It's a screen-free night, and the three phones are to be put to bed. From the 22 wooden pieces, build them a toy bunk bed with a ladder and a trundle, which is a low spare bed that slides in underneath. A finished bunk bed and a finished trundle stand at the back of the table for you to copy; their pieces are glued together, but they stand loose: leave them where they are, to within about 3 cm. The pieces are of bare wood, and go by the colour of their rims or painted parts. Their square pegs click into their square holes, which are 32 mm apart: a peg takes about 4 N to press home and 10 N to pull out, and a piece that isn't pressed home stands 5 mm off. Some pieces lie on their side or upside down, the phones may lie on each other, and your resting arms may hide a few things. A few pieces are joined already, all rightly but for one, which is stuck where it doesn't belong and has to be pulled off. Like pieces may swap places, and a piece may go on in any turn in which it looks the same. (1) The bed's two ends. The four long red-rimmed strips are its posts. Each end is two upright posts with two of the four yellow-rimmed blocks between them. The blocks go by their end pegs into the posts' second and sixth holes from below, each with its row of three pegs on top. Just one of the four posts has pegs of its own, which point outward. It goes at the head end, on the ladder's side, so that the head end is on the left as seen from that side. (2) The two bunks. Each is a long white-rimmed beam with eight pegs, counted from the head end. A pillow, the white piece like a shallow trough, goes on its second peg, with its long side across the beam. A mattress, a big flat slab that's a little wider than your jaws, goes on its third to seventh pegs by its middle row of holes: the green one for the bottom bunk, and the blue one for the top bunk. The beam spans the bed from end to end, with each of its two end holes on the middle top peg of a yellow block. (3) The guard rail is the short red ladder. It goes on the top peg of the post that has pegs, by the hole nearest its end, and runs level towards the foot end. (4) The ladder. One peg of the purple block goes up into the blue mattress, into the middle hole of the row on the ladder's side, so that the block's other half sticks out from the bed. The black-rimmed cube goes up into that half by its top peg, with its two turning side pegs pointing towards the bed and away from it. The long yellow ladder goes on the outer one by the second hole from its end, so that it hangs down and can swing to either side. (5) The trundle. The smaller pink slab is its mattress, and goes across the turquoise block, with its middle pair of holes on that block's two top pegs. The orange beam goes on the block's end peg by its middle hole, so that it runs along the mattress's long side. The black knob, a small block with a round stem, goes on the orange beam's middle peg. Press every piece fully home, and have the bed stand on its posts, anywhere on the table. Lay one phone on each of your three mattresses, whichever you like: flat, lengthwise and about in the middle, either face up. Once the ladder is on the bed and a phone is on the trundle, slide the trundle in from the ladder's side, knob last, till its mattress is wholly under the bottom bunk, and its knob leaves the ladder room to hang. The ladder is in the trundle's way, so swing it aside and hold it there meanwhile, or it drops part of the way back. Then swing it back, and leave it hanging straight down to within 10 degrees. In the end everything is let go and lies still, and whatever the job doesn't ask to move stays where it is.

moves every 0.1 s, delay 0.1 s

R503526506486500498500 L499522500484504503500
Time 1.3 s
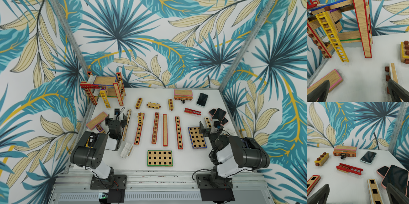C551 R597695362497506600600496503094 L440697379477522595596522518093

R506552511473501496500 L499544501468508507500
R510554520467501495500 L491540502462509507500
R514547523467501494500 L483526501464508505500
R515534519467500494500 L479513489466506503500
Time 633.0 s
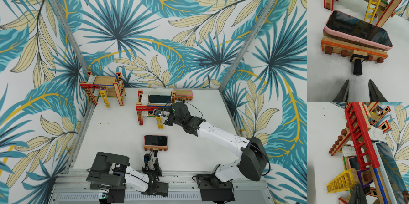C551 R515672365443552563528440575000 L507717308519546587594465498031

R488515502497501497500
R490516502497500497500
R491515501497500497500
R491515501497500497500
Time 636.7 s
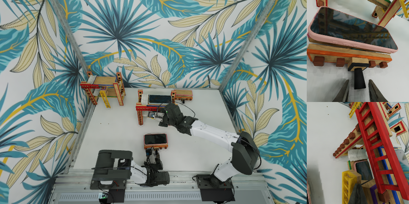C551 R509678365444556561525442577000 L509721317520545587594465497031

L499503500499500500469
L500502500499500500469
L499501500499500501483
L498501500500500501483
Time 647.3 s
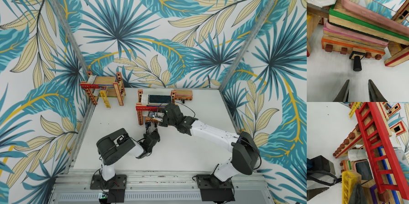C551 R509678365444556561525442577000 L508716359523545586593465493030

hold
hold
hold
hold
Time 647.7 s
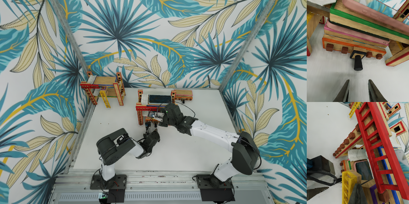C551 R509678365444556561525442577000 L508717359523546586593465494030

L497497492499499501500
L493495484498497502500
L492493478498498503500
L491495477498499504500
L485501479497500508500
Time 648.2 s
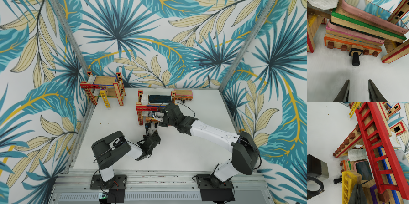C551 R509678365444556561525442577000 L507713353523546586593465494030

L480505481496500511500
R503500500 L471508485494501518500
R507499499500499499500 L463511488493502523500
R511498499 L446514496490501529500
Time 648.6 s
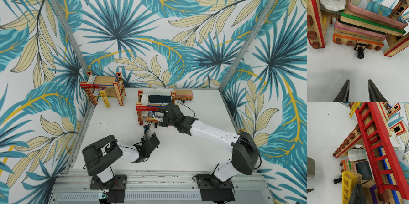C551 R509677365444556561525442577000 L502712348519551584596474493030

R514497499 L431518502487500534500
R514499499 L420522502482500537500
R514501499 L418525494477502537500
R513504498 L421528482470507536500
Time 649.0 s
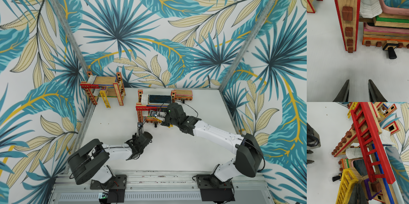C551 R513675365444555562526441576000 L480713352498561579600503500030

R513505498500498499500 L423529473464510533500
R514508498 L428519468459513525500
R515509499499499499500 L434507468457514517500
R514501496 L445483470459515504500
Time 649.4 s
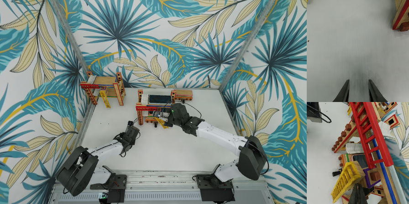C551 R518677364445557561526442577000 L454716347479580556595529494030

R512492492 L455467470461515494500
R514487485 L465452468467514486500
R516486481 L474443465472514480500
R513495486499498498500 L481440465481511479500
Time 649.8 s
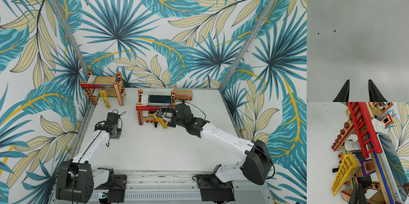C551 R522671361444554563528441576000 L435699346486593534597520485030

R507503491498498497500 L485439467489508479500
R503511496497498496500 L490451473495505483500
R501513498497498496500 L493459481500503487500
R501511499498498497500 L502478487500504491500
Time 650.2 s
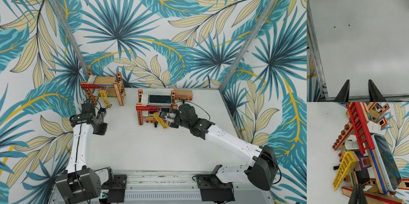C551 R524670359444554562527441576000 L426681340497595531599508486030

R500510499499498498500 L507489493499504493500
R500509500 L509497496499504494500
R500507500 L507497499500503495500
R499503501 L505496501501502495500
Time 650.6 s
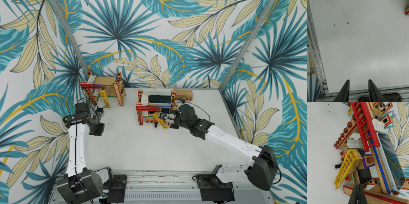C551 R524672358444556561525441577000 L426679338500595530598505483030

R499502501 L505496501501502496500
R499501501 L503497502501501497500
L502498502
hold
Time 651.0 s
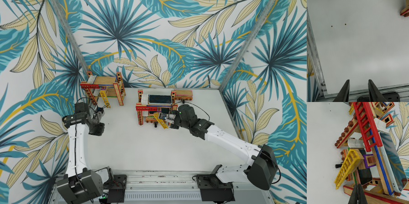C551 R524672358444556561525441577000 L427678338503595531598503482030

hold
hold
hold
hold
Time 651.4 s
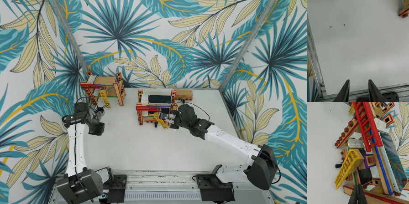C551 R524672358444556561525441577000 L428678339504595531598502482030

hold
R504513501497499497500
R508527500494497493500
R516544501491498490500
R522555499488499488500
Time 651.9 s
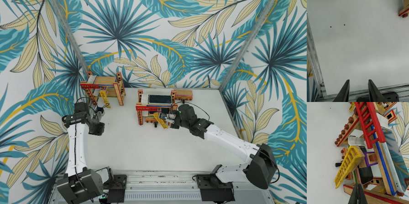C551 R526678360446560559523443579000 L428678339504595531598502482030

R523551496488500489500
R520541495490500491500
R511523494493499495500
R505511494496499497500
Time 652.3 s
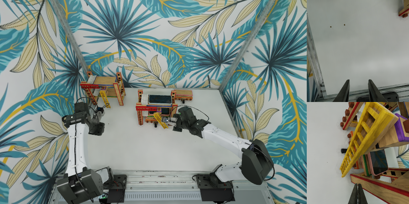C551 R533691360453571553519450584000 L428678339504595531598502482030

R501505495497499498500
R501504495
R501504495498499498500
R501504495
R501503496
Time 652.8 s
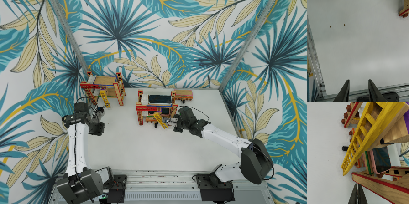C551 R533692359453571552519450585000 L428678339504595531598502482030

R501502497
R501501498
hold
hold
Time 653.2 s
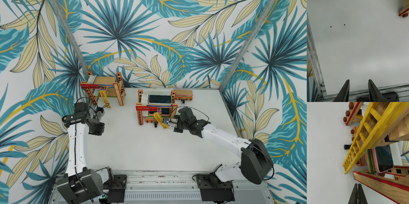C551 R534693359454573551518451586000 L427678338504595531598502482030

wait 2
R494500505502500502500
R489502510503500503500
R487507513503500502500
R486511513
R485509511502500502500
